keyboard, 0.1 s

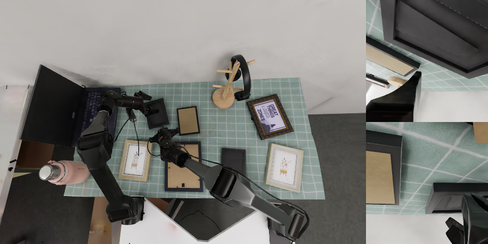R -177 848 206, -24 77 59, -94 -2 -34, 0. L -236 839 338, 68 72 16, -48 27 83, 96. Camera 893, -9 96 27, 100 9 0

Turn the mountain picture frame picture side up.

-
